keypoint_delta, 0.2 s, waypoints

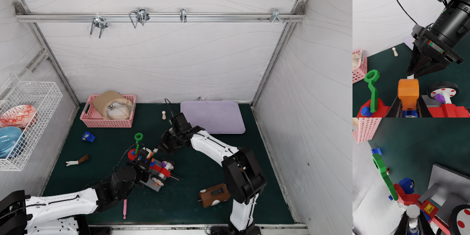R -81 754 457, -73 68 10, 62 71 -33, 14. L -117 716 387, 39 27 88, 88 18 -45, 18. Camera 900, 0 76 65, 100 0 0

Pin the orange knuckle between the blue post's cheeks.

R500500500509510495491490505 L500500500484497508515503492
